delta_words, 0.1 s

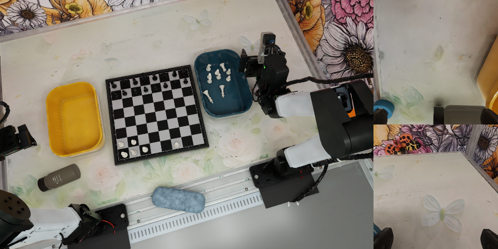R 238 701 472, -3 33 94, 100 -4 4, 92. L -496 689 134, -1 100 1, 90 0 43, 92. Camera 792, 0 96 29, 100 0 0

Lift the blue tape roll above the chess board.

L right 3 down 1 near 5 tipnear 1 tipright 1
